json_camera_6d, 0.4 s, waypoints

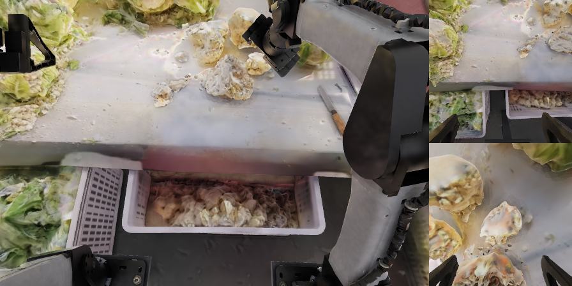R 130 -227 622, -4 -8 100, 72 69 8, 93. L -272 -114 326, 3 -7 100, 100 1 -3, 93. Camera 570, 0 -42 -91
{"right": {"position": [0.130, -0.227, 0.622], "rotation": [0.693, -0.721, -0.031, 0.720, 0.689, 0.080], "gripper": 0.093}, "left": {"position": [-0.272, -0.114, 0.326], "rotation": [0.009, -0.997, -0.071, 1.000, 0.011, -0.028], "gripper": 0.093}}

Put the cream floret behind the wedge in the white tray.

{"right": {"position": [0.130, -0.234, 0.650], "rotation": [0.695, -0.718, -0.036, 0.718, 0.690, 0.092], "gripper": 0.093}, "left": {"position": [-0.255, -0.147, 0.369], "rotation": [0.152, -0.979, -0.134, 0.983, 0.164, -0.087], "gripper": 0.093}}
